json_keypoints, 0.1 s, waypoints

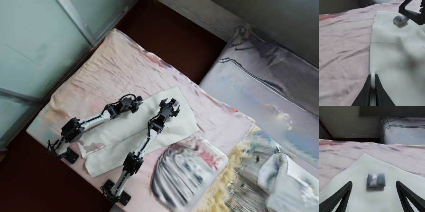R 717 -188 67, 87 5 -50, 6 -100 0, 94. L 592 6 27, 70 -33 -64, -42 -91 0, 9. Camera 491 -248 1194, 13 11 -99, 58 -81 -1
{"right": {"points": [612.9, -194.5, 126.6, 713.4, -131.6, 66.7, 720.1, -245.4, 66.9]}, "left": {"points": [508.4, 45.3, 102.8, 586.2, -7.2, 26.6, 598.4, 19.1, 26.4]}}

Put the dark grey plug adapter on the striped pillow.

{"right": {"points": [622.1, -199.4, 107.9, 722.3, -136.8, 47.1, 728.3, -250.7, 46.9]}, "left": {"points": [508.8, 45.2, 102.7, 588.4, -3.1, 26.3, 596.8, 15.1, 26.2]}}
